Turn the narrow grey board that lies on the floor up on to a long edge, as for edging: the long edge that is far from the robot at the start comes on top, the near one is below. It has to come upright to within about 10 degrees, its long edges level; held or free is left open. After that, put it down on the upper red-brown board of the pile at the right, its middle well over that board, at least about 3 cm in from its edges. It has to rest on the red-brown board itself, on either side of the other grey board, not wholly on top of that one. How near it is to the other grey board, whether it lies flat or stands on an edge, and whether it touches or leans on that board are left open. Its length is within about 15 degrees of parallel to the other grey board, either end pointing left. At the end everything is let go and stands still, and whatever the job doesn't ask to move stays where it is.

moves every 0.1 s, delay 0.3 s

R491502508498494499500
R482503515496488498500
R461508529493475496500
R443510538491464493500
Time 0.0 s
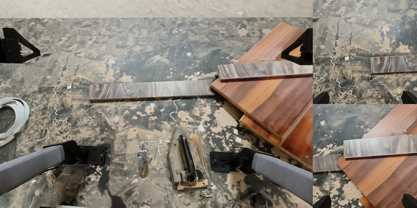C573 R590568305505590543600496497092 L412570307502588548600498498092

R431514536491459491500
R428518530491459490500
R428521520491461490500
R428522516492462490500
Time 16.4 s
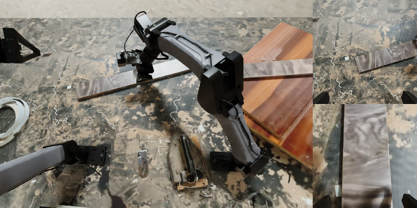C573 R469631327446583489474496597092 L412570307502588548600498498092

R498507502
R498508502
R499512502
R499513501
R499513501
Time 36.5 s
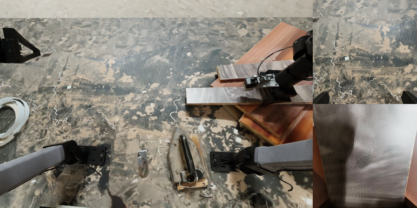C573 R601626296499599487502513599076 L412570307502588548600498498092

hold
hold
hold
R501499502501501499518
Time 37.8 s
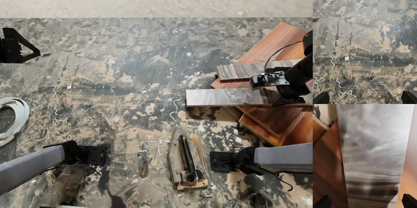C573 R603613295505599490501510599092 L412570307502588548600498498092

R496499519508502506500
R497499520509502506500
R497499521509502505500
R497499521509502505500
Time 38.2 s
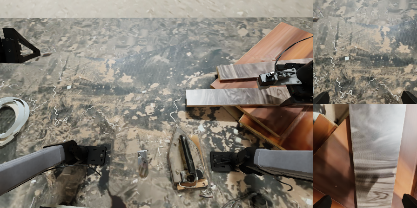C573 R603609293506600493501507600092 L412570307502588548600498498092

R497499521509502505500
R497499521509502505500
R497499521509502505500
R497499521509502505500
R498500520509502504500
R499501518507502503500
R500502514505501502500
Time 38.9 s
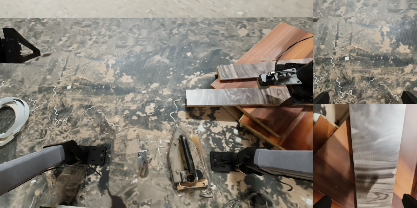C573 R602609294504600494501506600092 L412570307502588548600498498092

R501502512504501502500
R501503511504501501500
R501504511504501501500
R501504511503501501500
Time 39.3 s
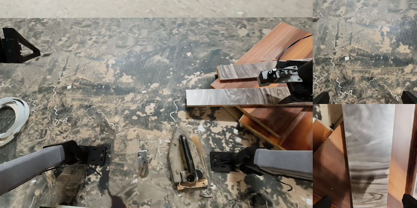C573 R601608295502600497502503600092 L412570307502588548600498498092

R501504510503501501500
R501504510503501501500
R501504510503501501500
R501504510503501501500
R501504510503501501500
R502504509
R502503507
R501502504
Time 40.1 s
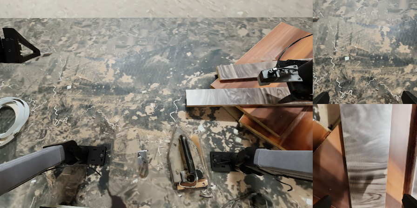C573 R601608296501600499502501600092 L412570307502588548600498498092

R501501503
R501500502
hold
hold
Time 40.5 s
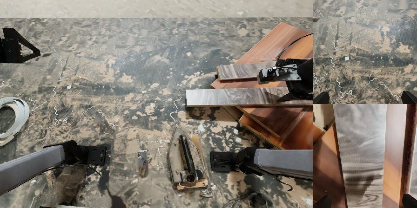C573 R602609298500600500502500600092 L412570307502588548600498498092

hold
hold
hold
hold
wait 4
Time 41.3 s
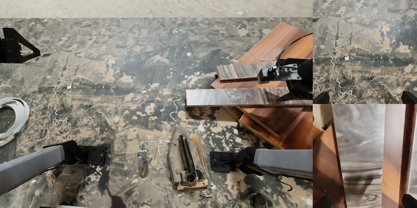C573 R602609298500600500502500600092 L412570307502588548600498498092

hold
hold
hold
hold
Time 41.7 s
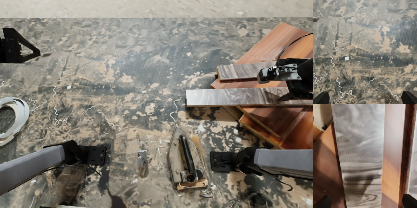C573 R602609298500600500502500600092 L412570307502588548600498498092

done
